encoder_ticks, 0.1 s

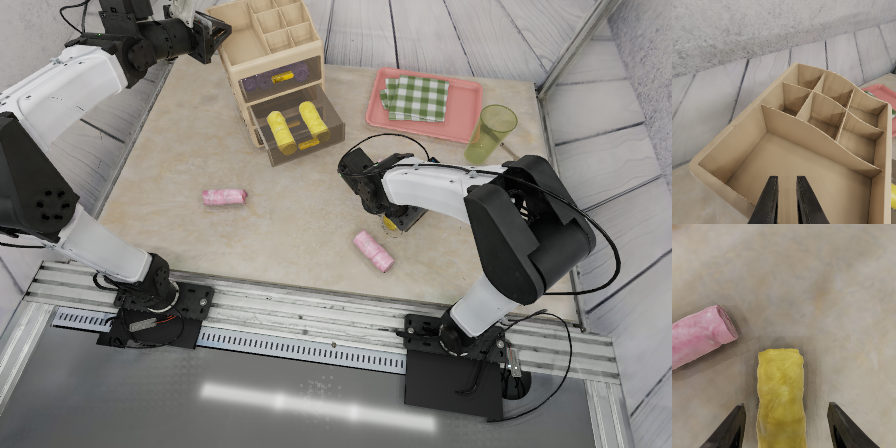R joints 43 97 54 -46 38 88, 270 -194 53, 42 -44 -79, -71 -70 2, 60. L joints 0 92 76 -7 26 12, 486 230 291, 82 -45 -35, -48 -88 -2, 13. Camera -102 -77 708, 42 6 -91, 14 -99 0
2539,3156,2658,1524,2477,3046,60,2050,3097,2913,1963,2344,2186,13

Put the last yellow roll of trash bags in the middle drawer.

2532,3199,2623,1613,2480,3019,60,2049,3107,2901,1949,2333,2180,12
